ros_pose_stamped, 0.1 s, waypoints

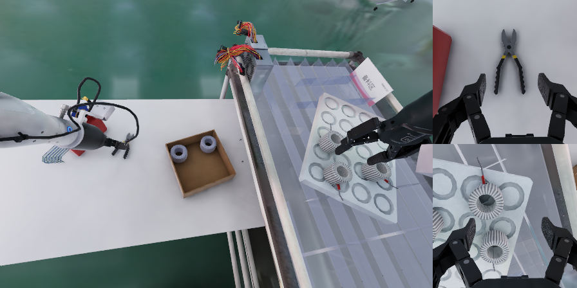R 303 -418 346, -2 7 -100, 31 95 6, 83. L 494 225 71, 38 -14 -91, -33 -94 0, 66. Camera 147 -4 717, 46 -18 -87, -9 -98 15
right_pose: {position: {x: 0.3031, y: -0.4184, z: 0.3457}, orientation: {x: -0.158, y: -0.987, z: -0.031, w: 0.018}}
right_gripper: {position: 0.0829}
left_pose: {position: {x: 0.4939, y: 0.2253, z: 0.0711}, orientation: {x: 0.964, y: -0.166, z: 0.204, w: 0.035}}
left_gripper: {position: 0.0663}

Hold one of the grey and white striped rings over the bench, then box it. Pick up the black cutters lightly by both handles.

right_pose: {position: {x: 0.3015, y: -0.4234, z: 0.3429}, orientation: {x: -0.150, y: -0.988, z: -0.023, w: 0.017}}
right_gripper: {position: 0.0820}
left_pose: {position: {x: 0.4944, y: 0.2261, z: 0.0716}, orientation: {x: 0.964, y: -0.166, z: 0.203, w: 0.036}}
left_gripper: {position: 0.0660}
